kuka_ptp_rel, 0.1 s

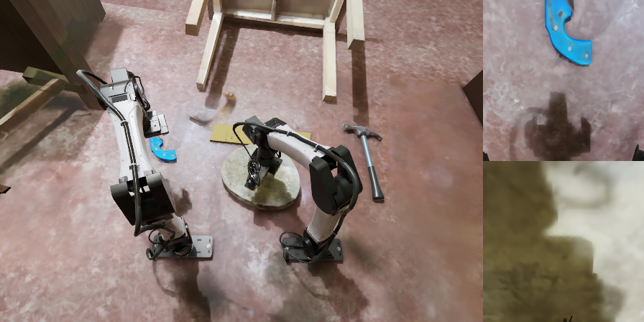R joints 34 101 73 -66 1 -116, 249 -55 79, -5 -3 -100, 49 87 -5, 1. L joints 20 89 97 -85 0 0, 287 325 243, 21 9 -97, 34 -94 -1, 90. Camera -162 40 915, 48 -1 -88, 2 -100 2

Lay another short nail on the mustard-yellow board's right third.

R: PTP_REL {A1 0.14, A2 0.06, A3 0.06, A4 -0.12, A5 0.14, A6 0.32}
R: GRIP(0.0)
L: GRIP(91.5)
